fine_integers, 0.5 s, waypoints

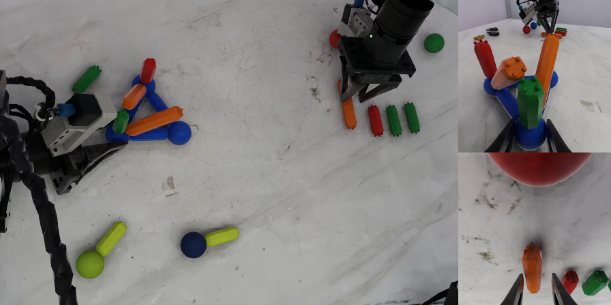R 364 -245 25, -25 -1 -97, 0 -100 1, 29. L 298 123 24, 34 -91 -24, -94 -35 1, 33. Camera 3 201 728, 34 -30 -89, -11 -95 27
36438,-24474,2471,31107,8,-4007,2936,29757,12289,2445,16751,-11605,13023,3317

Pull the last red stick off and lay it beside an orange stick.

36345,-20900,6606,32086,1480,-2120,2958,30128,12590,2358,17092,-11447,13140,0
